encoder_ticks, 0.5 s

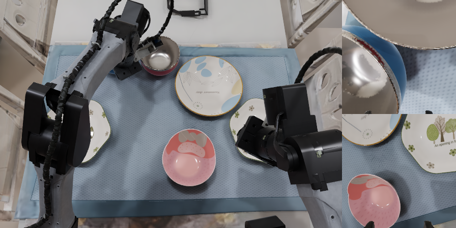R joints 11 58 67 -76 -2 37, 203 -187 220, 38 10 -92, -39 -89 -26, 43. L joints -19 125 104 -57 -14 42, 461 114 81, 29 16 -94, -81 -49 -33, 46. Camera -1 0 850, 38 -3 -92, -1 -100 3
2169,2703,2806,1188,2029,2464,43,1832,3465,3235,1399,1888,2521,46

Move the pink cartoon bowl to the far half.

2337,2624,2670,1244,2073,2820,42,1859,3304,3167,1338,1910,2493,30
